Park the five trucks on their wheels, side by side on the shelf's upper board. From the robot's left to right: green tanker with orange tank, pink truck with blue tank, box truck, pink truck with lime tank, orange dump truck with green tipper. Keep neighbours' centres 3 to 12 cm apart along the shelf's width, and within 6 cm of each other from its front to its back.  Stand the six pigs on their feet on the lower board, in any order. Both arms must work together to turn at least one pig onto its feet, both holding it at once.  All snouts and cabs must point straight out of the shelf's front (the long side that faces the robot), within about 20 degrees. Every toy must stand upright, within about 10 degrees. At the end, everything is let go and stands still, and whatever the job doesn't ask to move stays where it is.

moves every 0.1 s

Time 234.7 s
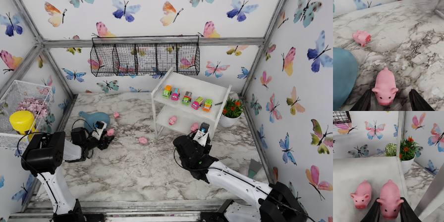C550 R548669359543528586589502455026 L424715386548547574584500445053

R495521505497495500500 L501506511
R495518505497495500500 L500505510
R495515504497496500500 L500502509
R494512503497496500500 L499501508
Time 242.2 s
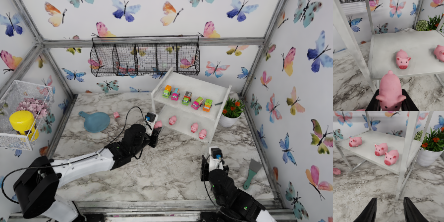C550 R549674334490534593599500511038 L495669368548536580586501448026

R497501499 L504492504
R497501499 L501495503
R498501499 L499497502
R498501499 L499496502
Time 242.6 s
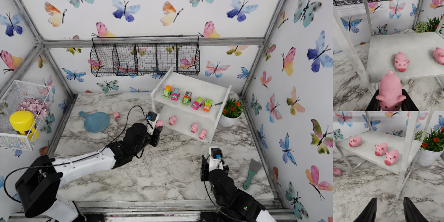C550 R549674334490534593599500511038 L496668369548536580586501448026

R497501499 L499496502
R497501499 L499495502
R497501499 L499495502
R498501499 L499495502
R498501499 L499495502
R498501499 L499495502
R497501499 L499496502
R497500499 L499498501
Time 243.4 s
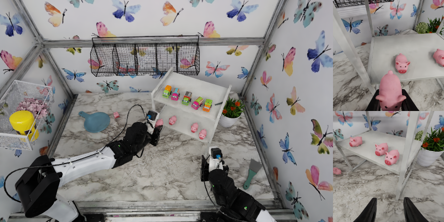C550 R549674334489534593599500511038 L496667369547536580586501449026

R498500499
R498500499
R498500499
R498500499
hold
L502501509
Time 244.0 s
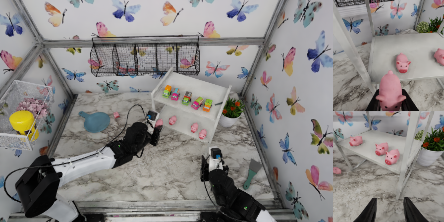C550 R548674334489535593599500512038 L496668369547537580586501449026

L505502519
L509507527
L510510529
L508508521501501501500
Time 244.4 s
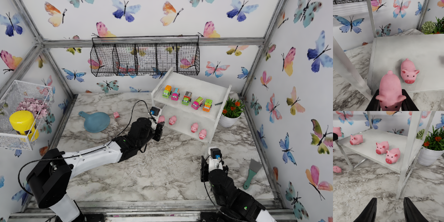C550 R548675334489536593599500512038 L498671377544538581587501451026

R500498500 L508506516
R500497500 L508504513503502499500
R500497500 L507504514503502499500
R500497500 L505505513503502500500
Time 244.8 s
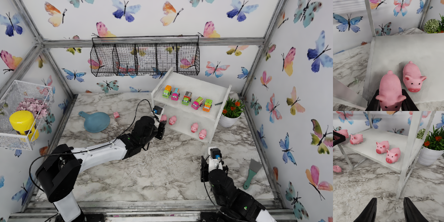C550 R548675334489536593599499512038 L500673380544538581587502451026

R500497500 L503502509503502500500
R500497500 L503500507503502499500
R501497500 L503501505503503499500
R501497500 L503504506502503499500
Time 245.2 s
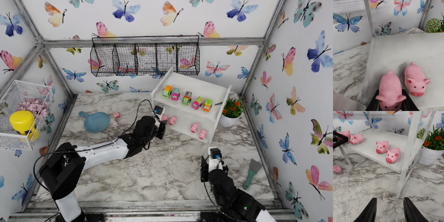C550 R548675334489536593599499512038 L501675382545538581587502451026

R501497500 L502507506502502500500
R500497500 L502507505
R500497500 L501504504
R500497500 L501501503
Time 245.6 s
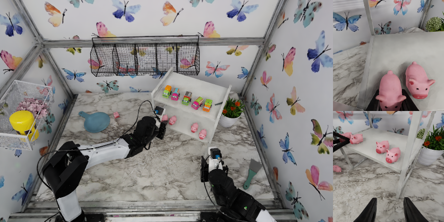C550 R548675334489536593599499512038 L501677383545538581587502451026

R500497501 L500501502
R500497501 L500501502
R500497501 L500501502
R500497500 L500502502
R500497500 L500502502
R500497500 L500502502
R500497501 L500502502
R500497501 L500502502
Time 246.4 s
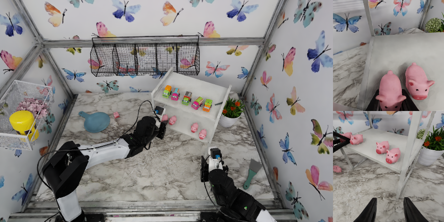C550 R548675334489536593599499512038 L502676383545537581587502451026

R500498500 L500502502
L499502501
R501498500 L499502500
R501498500 L500502499
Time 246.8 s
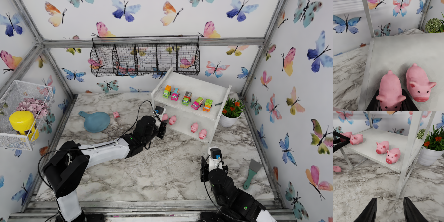C550 R548675334489536593599499512038 L502676383546536581587503450026

R501498500 L500503499
R500498500 L499503499
R500498500 L499503499
L499503499
R501498500 L499503499
R501498500 L499503499
L499503499
R500498500 L499503499
L499503499
L499503499
R501498500 L499503499
L499503499499500500514
L499503499499500500512
L499503499499500500507
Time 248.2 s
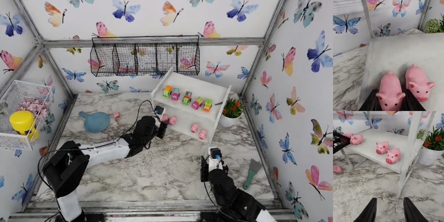C550 R548674334489536593599499512038 L502676383546536581586502450037

L499503499
L499503499
L499503499
L499503499
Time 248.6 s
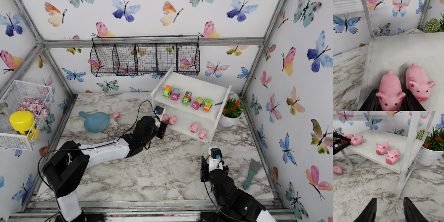C550 R548674334488535593599500512038 L502676383546536581586502450037

hold
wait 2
L495497487
L492494475
L481492466498498501500
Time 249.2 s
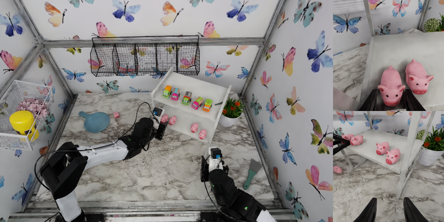C550 R548674334488535593599500512038 L501677382546535581586502450037

L474490462497497501500
L472489467497495501500
L468492488495491500500
L464498506493487499500
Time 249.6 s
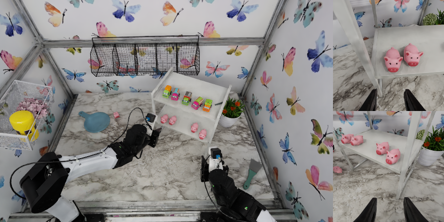C550 R548674334488535593599500512038 L493675372544539581588501452037

L467505513492487500500
L462510519491484501500
L464510521490484500500
L469508521491484500500
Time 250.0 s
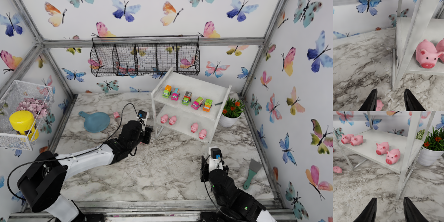C550 R548674334488535593599500512038 L482680376534547582593498463037

L469508525491484500500
L469511525490483500500
L470511523490484500500
L468512524490484500500
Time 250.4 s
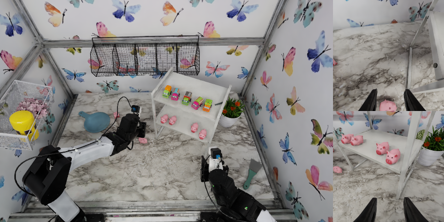C550 R548674334488535593599500512038 L471685385520556581598495480037

L468512524490484501500
L470511522490485501500
L469512522490484501500
L467512522489483501500
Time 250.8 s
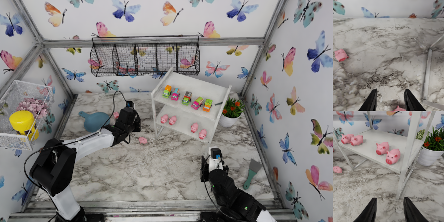C550 R548674334488535593599500512038 L462690392509563577600493495037

L469511521490484501500
L466513521489484502516
L465514521489483502516
L468513519489484502509
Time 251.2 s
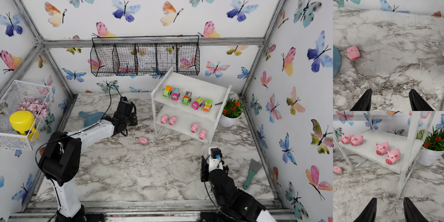C550 R548674334488535593599500512038 L452695400498571571599493510053

L466514519489484502500
L465515518488483502500
L467513517489484502500
L467514516488484503500
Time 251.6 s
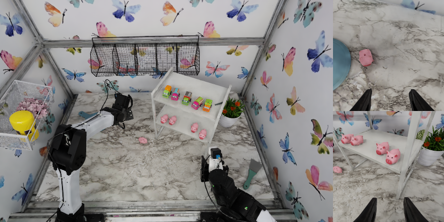C550 R548674334488535593599500512038 L443700408488577563597494525053

L469514512488485503500
L472512510489487503500
L475511506490488503500
L478509502491490504500
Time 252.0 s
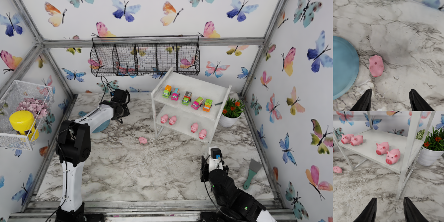C550 R548674334488535593599500512038 L435704414482582554593496537053

L482506502493491504500
L484504500494492504500
L485503500494493503500
L486502500495494503500
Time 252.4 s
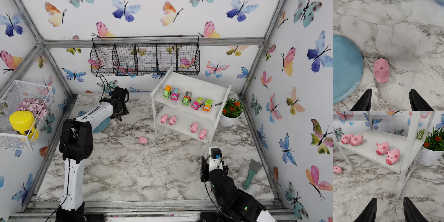C550 R548674334488535593599500512038 L433706415479584550591498541053

L486502500495494503500
L487503500495494503500
L489503500495495503500
L491502498496496504500
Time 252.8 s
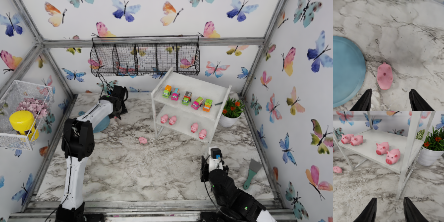C550 R548674334488535593599500512038 L430707417477585547590499545053

L492500495496496504500
L493499495497497504500
L494497496498497503500
L495498497498497503500
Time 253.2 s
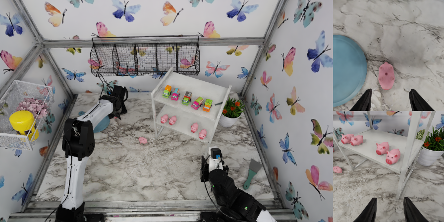C550 R548674334488535593599500512038 L429707417477586546589500545053

L495498497498497503500
L494498497498498503500
L494498497498498503500
L494498497498498503500
L495498497498498503500
L495498497498498503500
L495498497498498503500
L495498497499498503500
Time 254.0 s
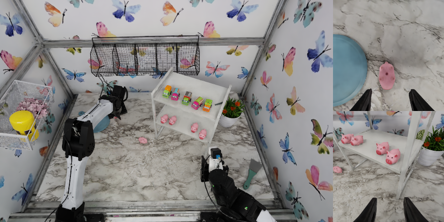C550 R548674334488535593599500512038 L429707417477586545589500546053

L495498497499498503500
L496498497499498503500
L496498497499498503500
L496498497499498503500
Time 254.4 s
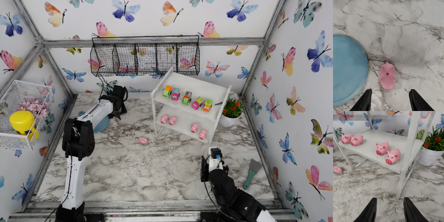C550 R548674334488535593599500512038 L429707417476586545589501546053

L496498498499498503500
L497498498499498502500
L497498498
L497498498
L497499498
L497499498
L497499498
L497499498
L496507501499499503500
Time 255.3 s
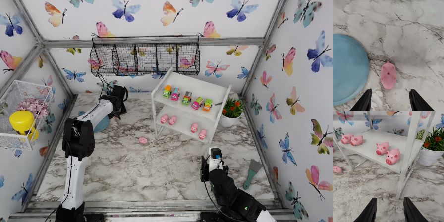C550 R548674334488535593599500512038 L429707417475586545589501546053

L495515505500499503500
L494520509500499503500
L493520511
L492515511
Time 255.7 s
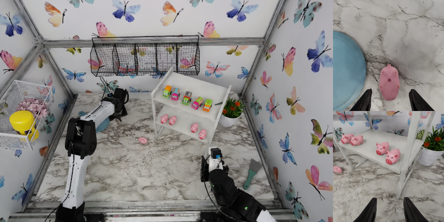C550 R548674334488535593599500512038 L428713417474587543588503547053

L493508512
L494503511503500502500
L496502511503501502500
L496503508
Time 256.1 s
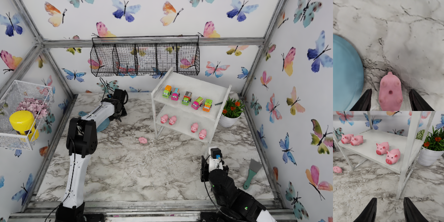C550 R548674334488535593599500512038 L426717420474586543588503548053

L496504508
L495505508
L496504507
L497502505
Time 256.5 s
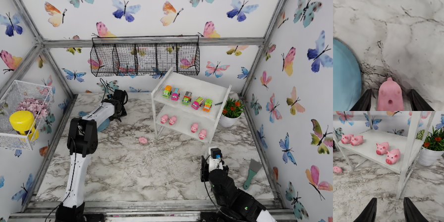C550 R548674334488535593599500512038 L425719421474586544588502548053

L498501503
L498500503
L498501502
L498501502
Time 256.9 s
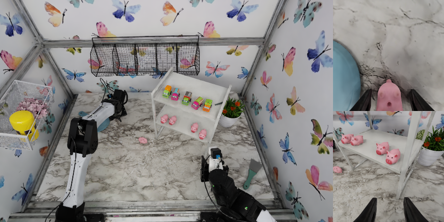C550 R548674334488535593599500512038 L425719422474586545588502548053

L498501501
L498501501
L498501501
L498500501
L498501500
hold
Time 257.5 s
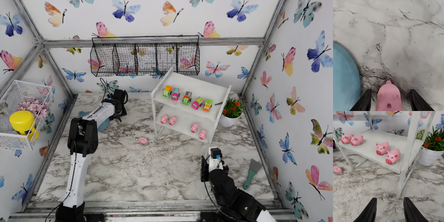C550 R548674334488535593599500512038 L425719422473585545588503547053

hold
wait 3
L499501499499500500468
L499501499499500500468
L499501499499500500483
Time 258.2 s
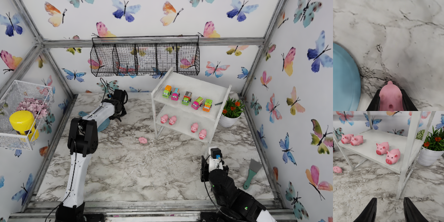C550 R548674334488535593599500512038 L425719422473585545588503547024

hold
hold
hold
hold
hold
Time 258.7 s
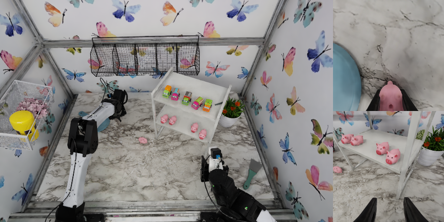C550 R548674334488535593599500512038 L425719422473585545588503547024

hold
hold
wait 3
L504488496500500500495
L507475493500500500507
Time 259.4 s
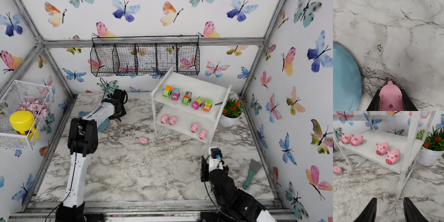C550 R548674334488535593599500512038 L425719422472585544588504547024

L507461482500496500500
L506447472501493499500
L504449462503487499500
L501457457505483499500
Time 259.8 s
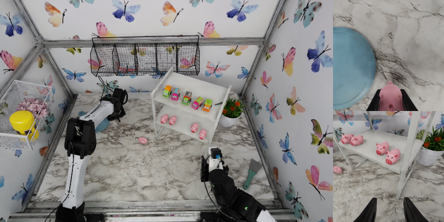C550 R548674334488535593599500512038 L425713415470587538586507550024

L498471460506482499500
L495483460505481499500
L493488459505480499500
L494486460506479499500
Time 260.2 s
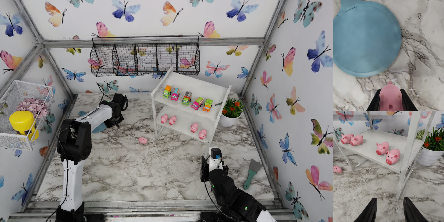C550 R548674334488535593599500512038 L423712399463588530575509565024

L495481459508479499500
L495480459509478500500
L495481459508479500500
L494488462508480500500
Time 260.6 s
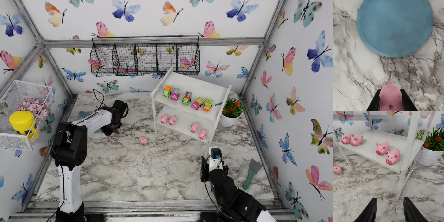C550 R548674334488535593599500512038 L422711386457587525562508578024

L494494464507482500500
L494496469506484500500
L497499480506488500500
L499500490507492500500
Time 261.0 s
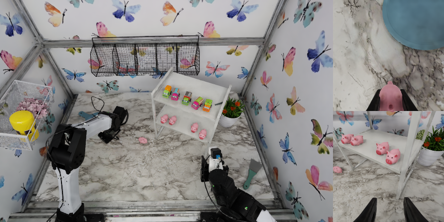C550 R548674334488535593599500512038 L420714377454587519551508586024

L500501494507495500500
L501501497506496500500
L502498499506497500500
L502498500506498500500
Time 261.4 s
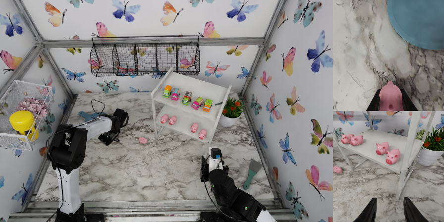C550 R548674334488535593599500512038 L420716376454586520548506587024

L501501499504499501500
L501503498504499501500
L501504499503499501500
L501504497503499501500
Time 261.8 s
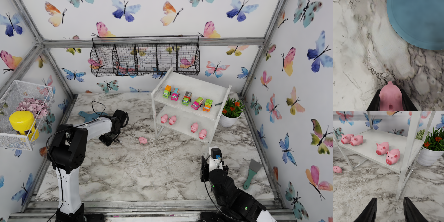C550 R548674334488535593599500512038 L420717376454586521548504587024

L501503497
L501502496
L501500497
L500500496
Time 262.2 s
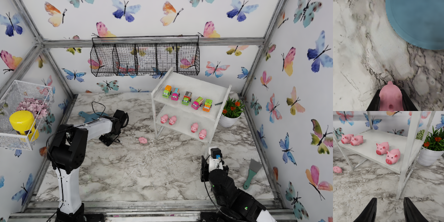C550 R548674334488535593599500512038 L420718377454586522548503588024

L500500496
L500500496
L500500496
L500500495
L500500496
L500500496
L500499498
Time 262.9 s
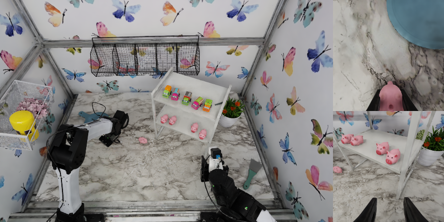C550 R548674334488535593599500512038 L420718376454586522548504588024

L500499498
L500499497
L500499497
L500499497
L500499497
L500499497
L501498498
L501498498
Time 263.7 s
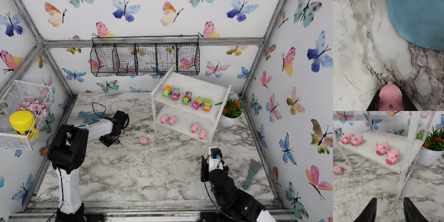C550 R548674334488535593599500512038 L420718376453585522548503588024

L501498498
L501498498
L500498498
L500498498
L500498498
L500498498
L500498498500500500522
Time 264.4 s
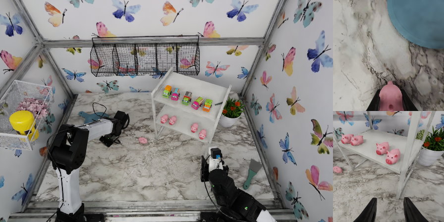C550 R548674334488535593599500512038 L420718376453585522547503588028

L500498498500500500522
L500498499500500500513
hold
L500499499
L500499499
L500499499
L500499499
L500499499
L500499499
L500499499
hold
L500499498
hold
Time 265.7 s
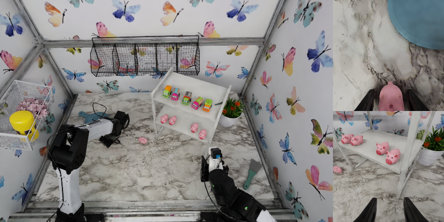C550 R548674334488535593599500512038 L420718376452585523547503588045

hold
hold
hold
hold
hold
